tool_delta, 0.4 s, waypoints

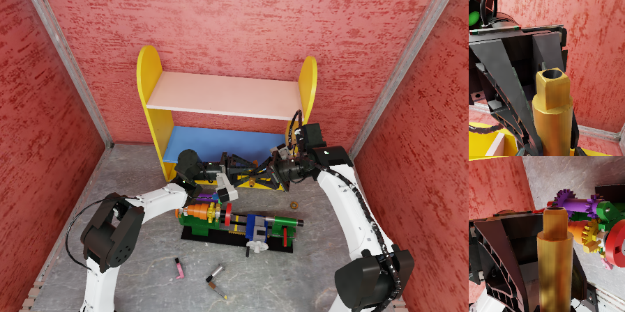R 75 569 422, -82 55 17, 50 83 -24, 18. L 71 574 447, 98 -16 -9, 14 97 -19, 32. Camera 882, 2 75 66, 100 -3 0

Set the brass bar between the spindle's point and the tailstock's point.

R500500500500500500482 L493501502500497499499
